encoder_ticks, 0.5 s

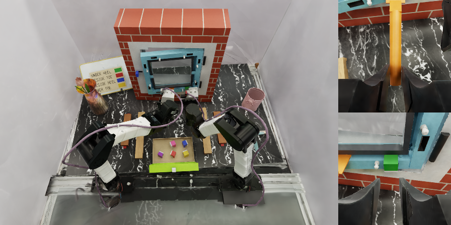R joints 40 111 45 65 38 -2, 432 -77 137, 100 4 -1, 4 -100 4, 31. L joints -49 96 58 -2 -34 -23, 348 35 120, 85 -11 -52, -15 -99 -3, 17. Camera -179 -1 964, 52 3 -85, -1 -100 -4
2502,3306,2561,2783,2481,2030,31,1493,3139,2713,2029,1657,1791,17

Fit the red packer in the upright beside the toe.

2502,3305,2560,2785,2485,2023,32,1495,3133,2727,2005,1682,1776,0
